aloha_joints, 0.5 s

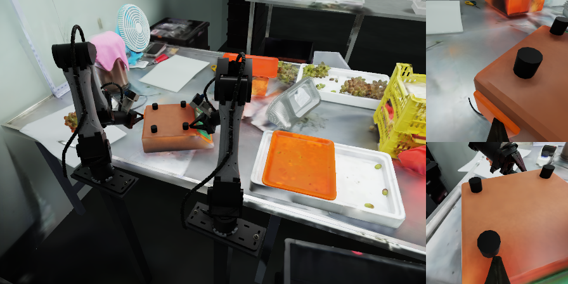R joints 19 134 85 -40 -64 -86, 339 71 100, -29 85 -43, 95 30 -4, 0. L joints 39 120 29 49 51 31, 347 323 61, 85 -31 -42, -31 -95 6, 0. Camera -364 -346 731, 68 32 -66, 42 -91 0
[0.681, 2.090, 0.502, 0.857, 0.887, 0.544, 0.00, 0.339, 2.334, 1.490, -0.705, -1.125, -1.501, 0.00]

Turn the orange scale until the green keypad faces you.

[0.675, 2.082, 0.490, 0.888, 0.868, 0.531, 0.00, 0.342, 2.324, 1.472, -0.684, -1.125, -1.480, 0.00]
